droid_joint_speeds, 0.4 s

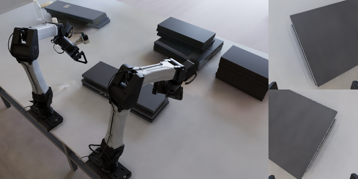R joints -10 104 88 -62 -26 -39, 390 -226 157, 26 40 -88, 55 -81 -21, 93. L joints 27 87 68 -54 30 36, 324 299 159, 44 -33 -84, -29 -93 21, 93. Camera -326 -648 937, 56 48 -67, 65 -76 0

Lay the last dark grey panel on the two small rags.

done
